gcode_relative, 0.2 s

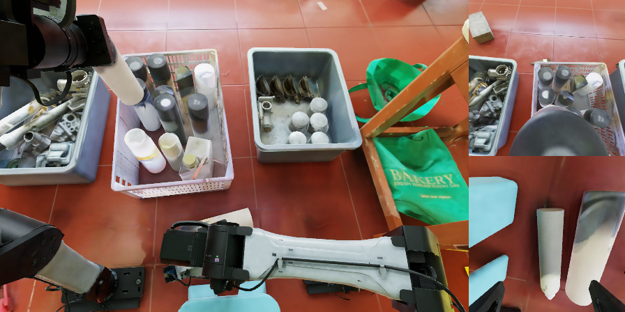R 49 10 112, -2 5 -100, 96 26 -1, 87. L 399 209 406, 73 5 -68, 9 -100 3, 46. Camera 45 -1 717, 39 -6 -92, -6 -100 4

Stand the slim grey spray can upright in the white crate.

T1 G91 G1 X-0.1 Y-0.5 Z-6.3 A0.1 B0.1 C-0.1 S87.7
T2 G91 G1 X0.0 Y0.0 Z0.0 A0.0 B0.0 C0.0 S1.3
